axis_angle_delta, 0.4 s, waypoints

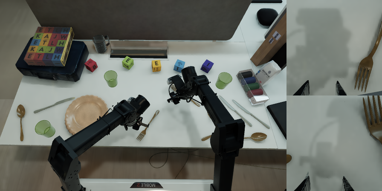R 459 -140 73, 17 31 -94, 51 -84 -18, 35. L 314 82 99, 23 6 -97, -29 -95 -12, 29. Camera -2 4 958, 47 2 -88, 3 -100 -1

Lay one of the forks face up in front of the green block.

right position: 4.5 -8.9 0.2; rotation: -0.17 -0.27 0.95 21.1; gripper: 3.6
left position: 2.7 -9.2 -2.0; rotation: -0.07 0.76 -0.65 20.6; gripper: 2.8
